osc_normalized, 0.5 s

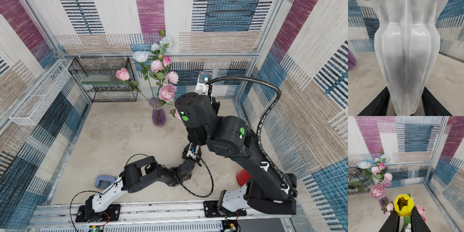R 273 -159 512, 97 -18 -17, -18 -98 0, 16. L 312 -190 62, 93 -36 -5, -36 -93 0, 54. Camera -87 -60 857, 62 -2 -79, -3 -100 -1

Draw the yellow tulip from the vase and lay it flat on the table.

[0.002, -0.002, -0.013, -0.010, 0.007, 0.004, 1.00, 0.000, 0.000, 0.000, 0.004, -0.005, -0.007, -0.02]
